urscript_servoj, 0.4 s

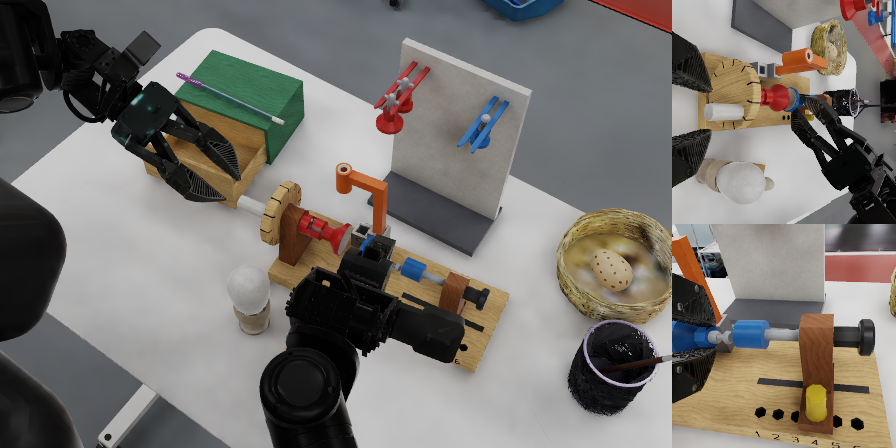R joints -17 -23 50 -110 -112 -40 -50, 514 -37 97, 71 23 -67, -66 -11 -74, 19. L joints -57 63 -79 -82 47 -7 -53, 468 184 137, 11 -84 -53, -99 -14 1, 35. Camera 18 -325 967, 47 34 -81, 59 -81 0
servoj([-0.3047, -0.3939, 0.8690, -1.9166, -1.9470, -0.6932, -0.8811]) # right
rq_move(204) # right
servoj([-1.0032, 1.1032, -1.3855, -1.4315, 0.8246, -0.1262, -0.9263]) # left
rq_move(160) # left

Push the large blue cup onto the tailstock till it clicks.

servoj([-0.3090, -0.3810, 0.8746, -1.9123, -1.9231, -0.7183, -0.8940]) # right
rq_move(255) # right
rq_move(158) # left
